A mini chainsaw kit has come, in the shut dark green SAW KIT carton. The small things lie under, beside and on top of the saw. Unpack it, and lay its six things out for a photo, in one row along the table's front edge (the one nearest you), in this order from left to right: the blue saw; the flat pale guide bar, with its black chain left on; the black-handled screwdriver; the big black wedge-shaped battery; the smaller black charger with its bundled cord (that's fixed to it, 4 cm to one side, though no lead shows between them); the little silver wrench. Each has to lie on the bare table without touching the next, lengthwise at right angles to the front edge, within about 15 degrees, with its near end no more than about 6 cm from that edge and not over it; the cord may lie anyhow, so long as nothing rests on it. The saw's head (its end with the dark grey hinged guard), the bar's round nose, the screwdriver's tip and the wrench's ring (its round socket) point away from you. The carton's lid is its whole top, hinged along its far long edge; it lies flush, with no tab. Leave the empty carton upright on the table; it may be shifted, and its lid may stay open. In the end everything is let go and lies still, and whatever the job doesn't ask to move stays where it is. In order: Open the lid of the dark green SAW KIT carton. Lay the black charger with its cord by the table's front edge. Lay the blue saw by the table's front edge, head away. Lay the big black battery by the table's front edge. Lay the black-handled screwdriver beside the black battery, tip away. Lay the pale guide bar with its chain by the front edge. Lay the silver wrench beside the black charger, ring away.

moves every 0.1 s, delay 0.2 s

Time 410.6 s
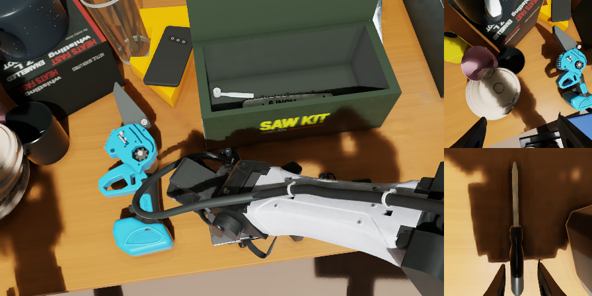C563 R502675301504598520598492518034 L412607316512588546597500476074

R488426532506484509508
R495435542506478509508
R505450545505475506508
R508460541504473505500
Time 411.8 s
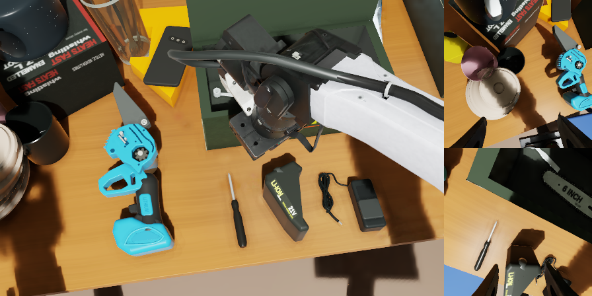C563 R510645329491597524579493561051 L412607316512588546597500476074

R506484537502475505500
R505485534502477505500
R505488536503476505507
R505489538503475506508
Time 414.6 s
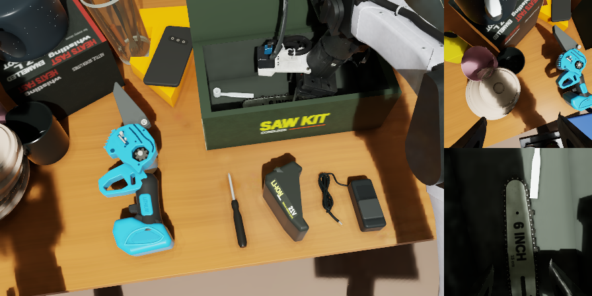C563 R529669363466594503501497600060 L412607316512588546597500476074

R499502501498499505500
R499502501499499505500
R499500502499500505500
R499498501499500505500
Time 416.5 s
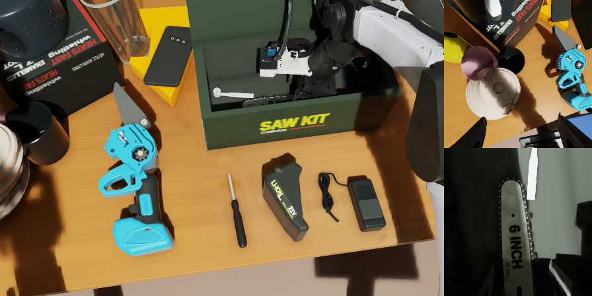C563 R528672365461592503500497600060 L412607316512588546597500476074

R502513496
R502510496
R501508496
R501505496
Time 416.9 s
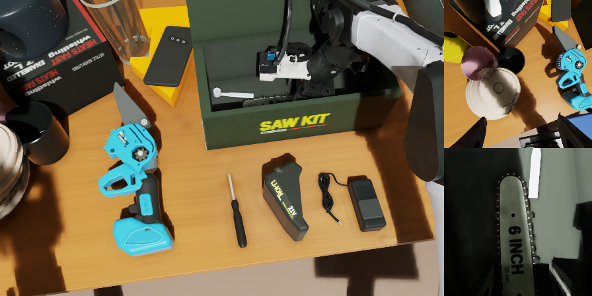C563 R528675364461592503500497600060 L412607316512588546597500476074

R501505497
R501505497
R501505497
R501504497
R502505497
R502504497
R501504497
R502504497
R502504497
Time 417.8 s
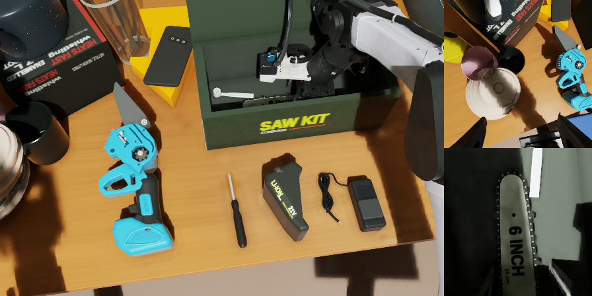C563 R528676364461592503500497600060 L412607316512588546597500476074

R502504497
R502504497
R501504497
R502504497499500498494
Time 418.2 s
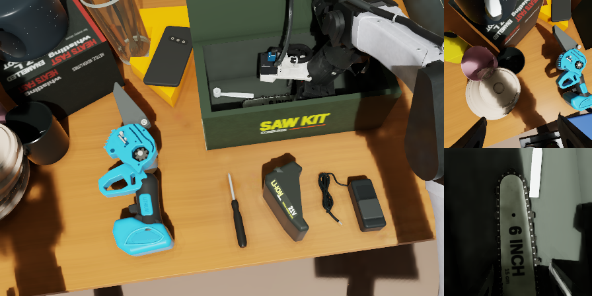C563 R528676364460592503500497600060 L412607316512588546597500476074

R502504497499500498494
R502504498499500498488
R502504499500500498488
R502504501500500498488
R502503502501500497488
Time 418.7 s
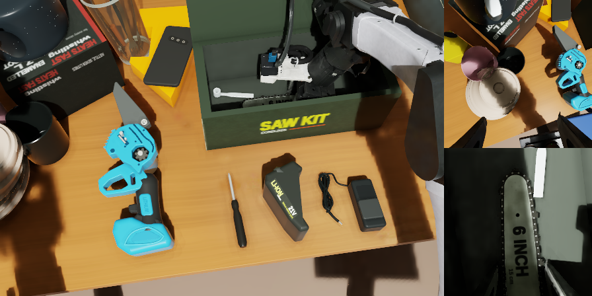C563 R528676363459591501500499600046 L412607316512588546597500476074

R502503502501500497488
R502503502501500497494
R502503502501500498494
R500492507503500498494
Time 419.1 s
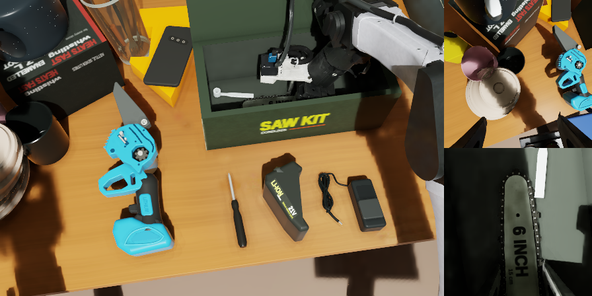C563 R528676363459591500500500600045 L412607316512588546597500476074

R499481511506500499504
R499470511506500499500
R499460510506500499500
R499444508506501501500
R496430506506500503500
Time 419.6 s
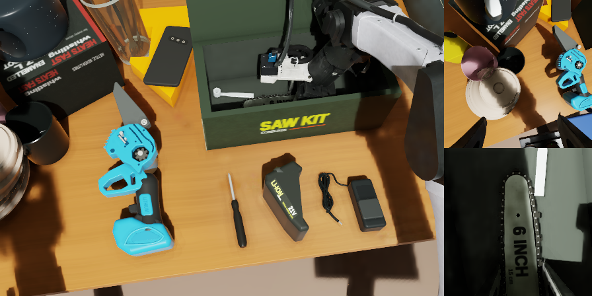C563 R530675363463593500500500600045 L412607316512588546597500476074

R494419504508500505500
R492430509511500506500
R493427504511501507500
R495420497509501506500
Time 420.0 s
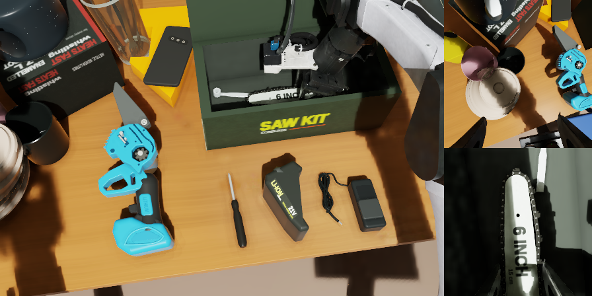C563 R531665362466594498500503600045 L412607316512588546597500476074

R493423501511501507500
R493418501512501507500
R493430500511501507500
R492441502511501507500
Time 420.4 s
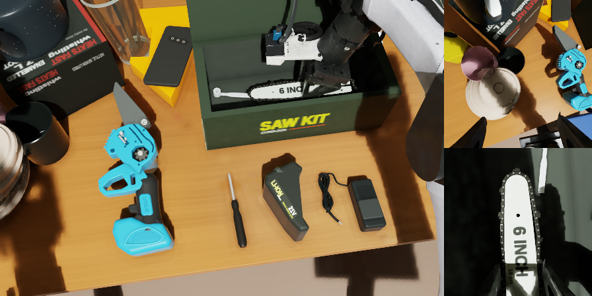C563 R532657359467594495500505600045 L412607316512588546597500476074

R492452503510501507500
R492454503510501507500
R492454503510501507500
R492454503510501507500
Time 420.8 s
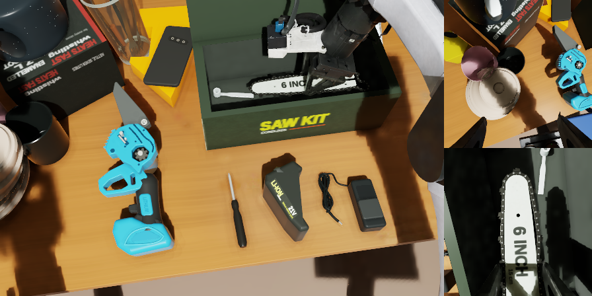C563 R532653359467594496500505600045 L412607316512588546597500476074

R492456502509501507500
R493463500507501506500
R494477499504500505500
R496493498
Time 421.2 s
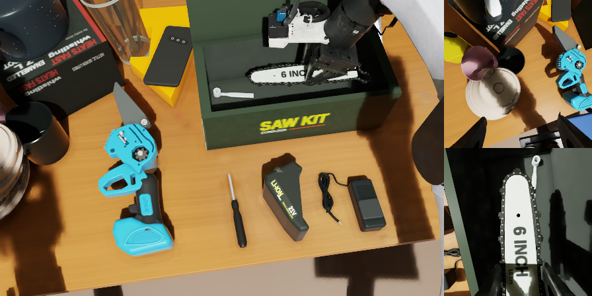C563 R531644361464593504501496600045 L412607316512588546597500476074

R498504498
R499507498
R500507498
R500507498
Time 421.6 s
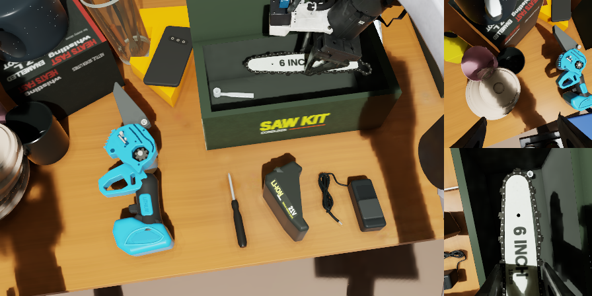C563 R530640360461592506501494600045 L412607316512588546597500476074

R501507499
R501507499
R501506499
R500506499
R500504500
R500503500
R500503501
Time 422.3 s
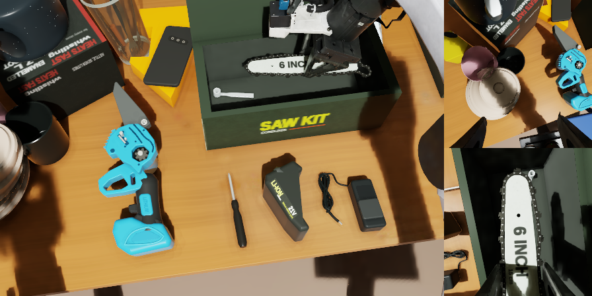C563 R530641360461592505501495600045 L412607316512588546597500476074

R500503500
R500503500
R500503500
hold
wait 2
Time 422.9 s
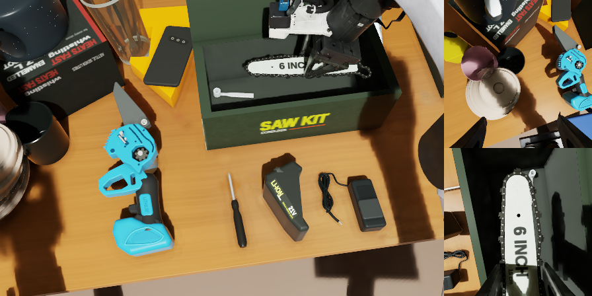C563 R530641360461592505501496600045 L412607316512588546597500476074

R491501490497506499500
R481500478494513498500
R480495474494514498500
R478478473499519499500
R479469475502524501500
R487471481502521501500
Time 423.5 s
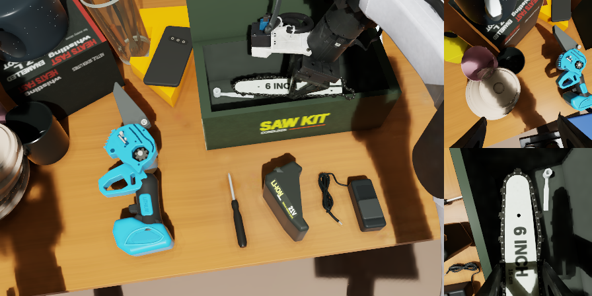C563 R523648353463593499508505600045 L412607316512588546597500476074

R485477479500523501500
R483484478500525501500
R488487481500521500500
R484484479500522501500
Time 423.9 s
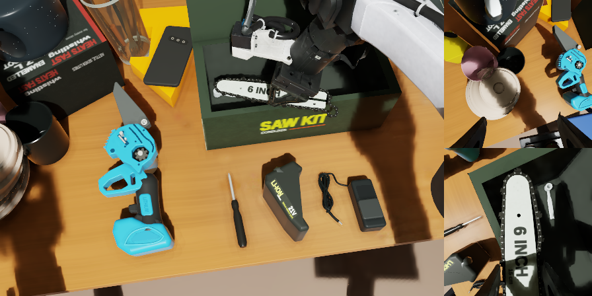C563 R515644347462592506526504596045 L412607316512588546597500476074

R482483480501525502500
R487483483501522502500
R485483480501523503500
R483483480502525504500
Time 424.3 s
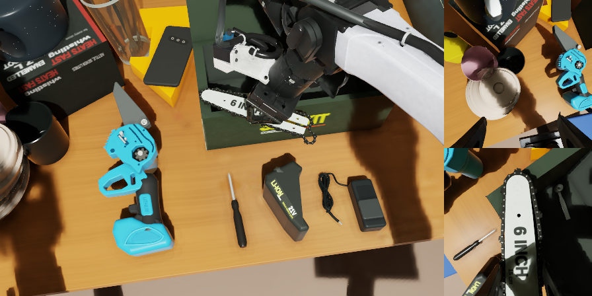C563 R507644338463592510543507590045 L412607316512588546597500476074

R487484483502523503500
R485483480502523503500
R484484481502526504500
R487484485503523504500
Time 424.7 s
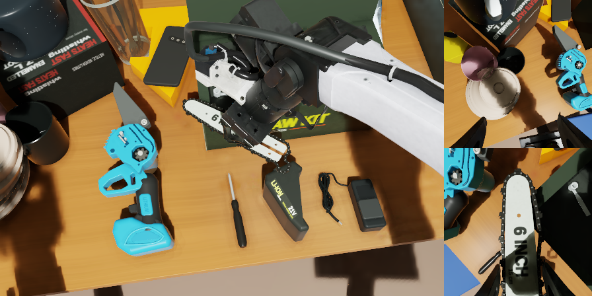C563 R498643329463591516559510580045 L412607316512588546597500476074

R486486482503524505500
R486487482504527505500
R490487486504524504500
R490493486504526505500
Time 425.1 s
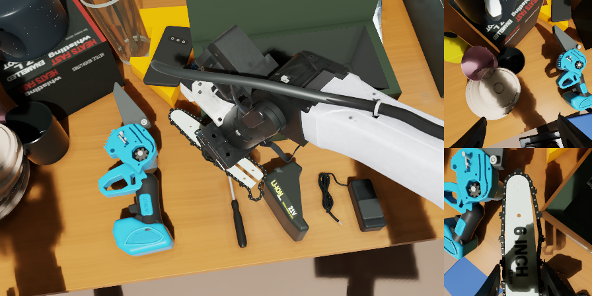C563 R490644320463590522573513568045 L412607316512588546597500476074

R491499487504529505500
R496498492504524504500
R499506499503523502500
R502515509503523500500
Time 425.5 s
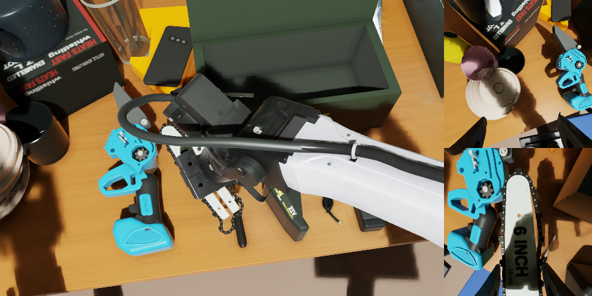C563 R484648311466590527583516553045 L412607316512588546597500476074

R502527510501523498500
R503526508501518497500
R501531514500519496500
R496528520501520497500
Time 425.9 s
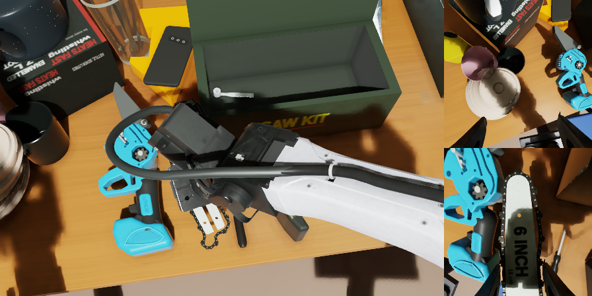C563 R482655311470590531591517538045 L412607316512588546597500476074

R493524523502520498500
R494518521504516500500
R494508519506511502500
R496504517506508502500
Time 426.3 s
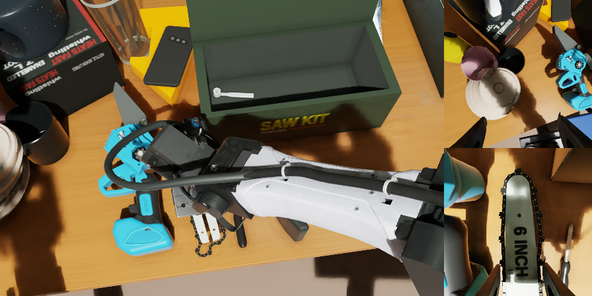C563 R483668313480594529596514523045 L412607316512588546597500476074

R501508513505507499500
R505511511504506497500
R506511510504505497500
R507510510505505497500
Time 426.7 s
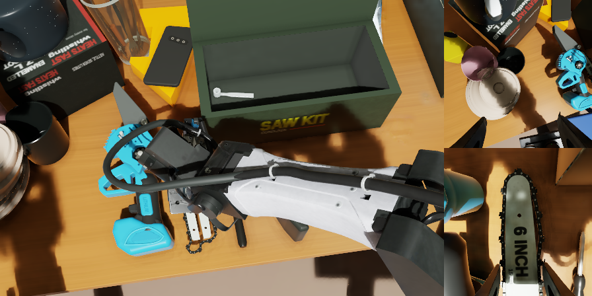C563 R480670314478592531597517519045 L412607316512588546597500476074

R507510510505505497500
R508510510504505496500
R507510509504504496500
R507507510505504497500
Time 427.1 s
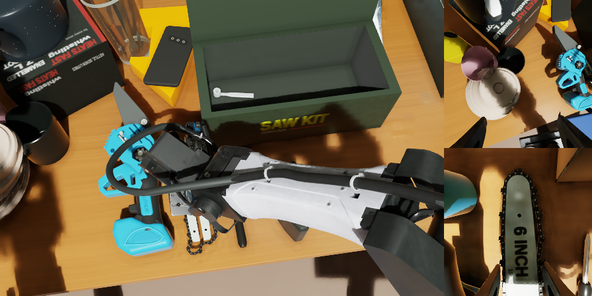C563 R481673315478592531597517517045 L412607316512588546597500476074

R506504510505504497500
R506502510505504497500
R506501510505504497500
R506500510505503497500
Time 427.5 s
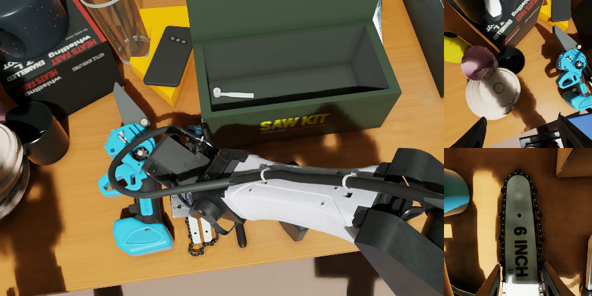C563 R481675314479593531597516517045 L412607316512588546597500476074

R506500510505503497500
R505500508504503498500
R504500506503502498500
R502500504
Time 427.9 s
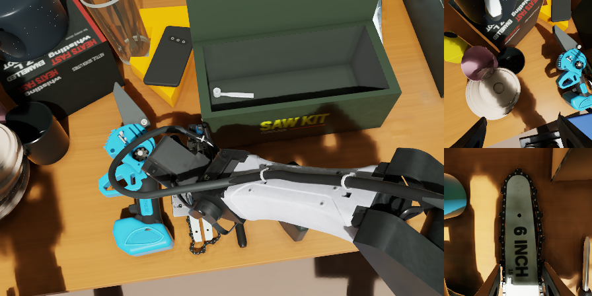C563 R482675316481592534598514516045 L412607316512588546597500476074

R501500503
hold
R499498501
R499498501
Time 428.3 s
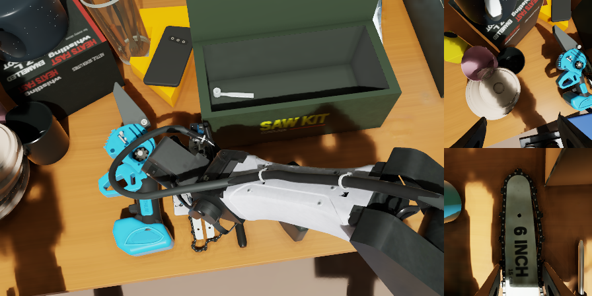C563 R483676317483592536598512515045 L412607316512588546597500476074

R499498501
R499498501
R499498501
R499498501
R499498500
R498498500
R499498500500500501514
R499498501500500501511
R499498500500500501506
R498498500
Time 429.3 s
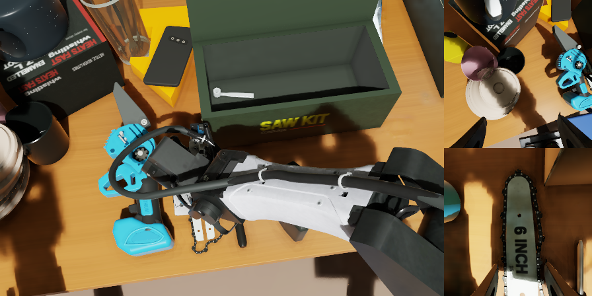C563 R483676317483592536598512515053 L412607316512588546597500476074

R498498500
R498498500
R494484504501500503500
R490471507503500506500
R494463506502500505500
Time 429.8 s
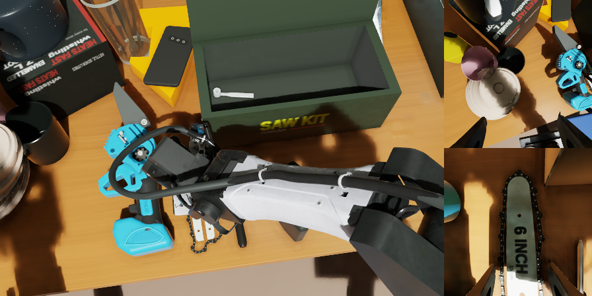C563 R482675317483592536598512515056 L412607316512588546597500476074

R502460504501500503500
R508447508502497502500
R512438513503493502500
R514435522505486502494
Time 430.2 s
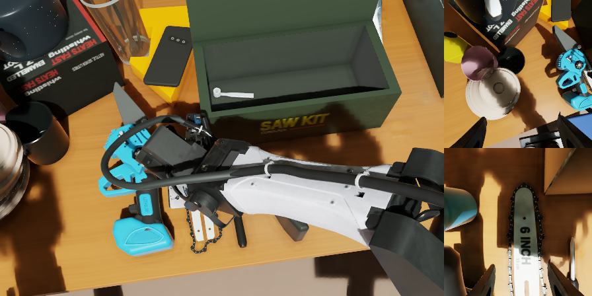C563 R483666318483592536598512514056 L412607316512588546597500476074

R513438527506479501494
R514448529507474499493
R514457528506471497500
R513470528505469496494
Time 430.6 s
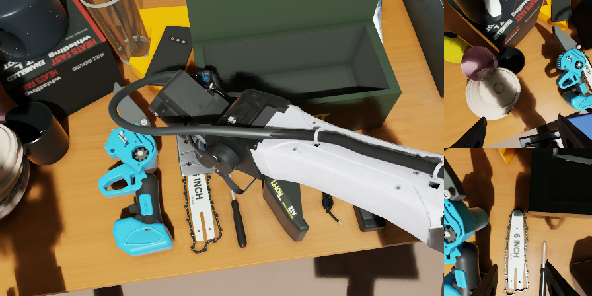C563 R488649326479590538596513524050 L412607316512588546597500476074

R510479531504468496500
R509490533504467497494
R507502534503467497495
R503512519500474497500
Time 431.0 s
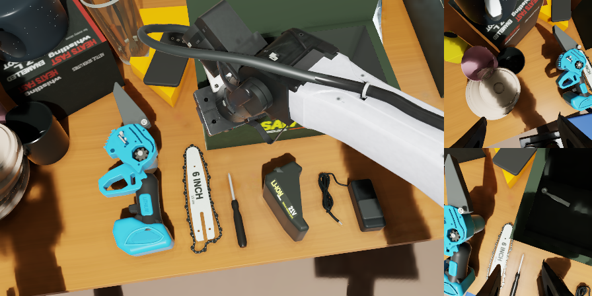C563 R494636340471588538587507550041 L412607316512588546597500476074

R502515519499474498495
R503513524500473499500
R500510520500478500500
R505516523500477500500
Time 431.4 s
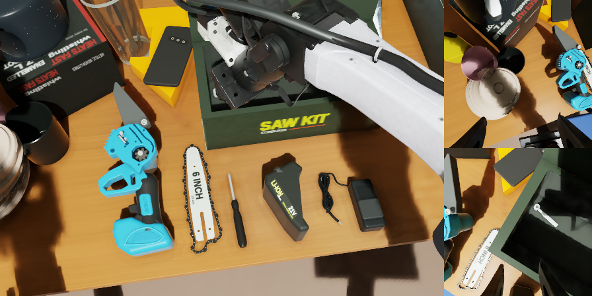C563 R497638348467588533575504566036 L412607316512588546597500476074

R504519524501475500500
R499517518501478501500
R503524519501478501500
R503527521501477502500
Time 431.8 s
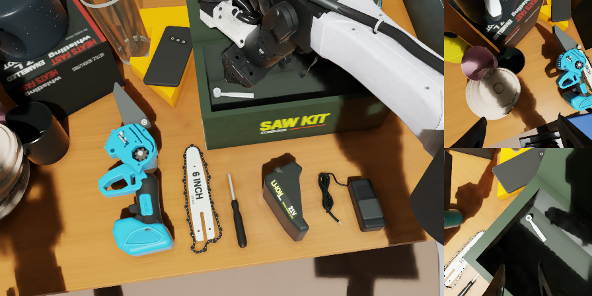C563 R501641359461588528560501580035 L412607316512588546597500476074

R502526518501479502500
R504536512500481502500
R502541506500483503500
R499542504500484504500
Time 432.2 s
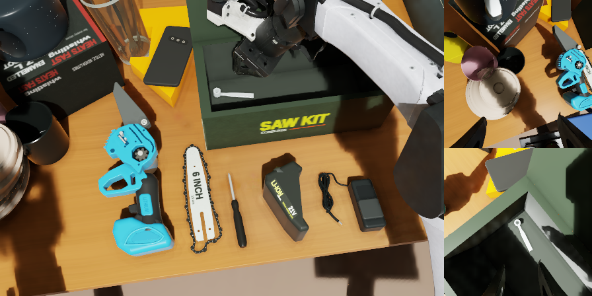C563 R504648366457587524547499588035 L412607316512588546597500476074

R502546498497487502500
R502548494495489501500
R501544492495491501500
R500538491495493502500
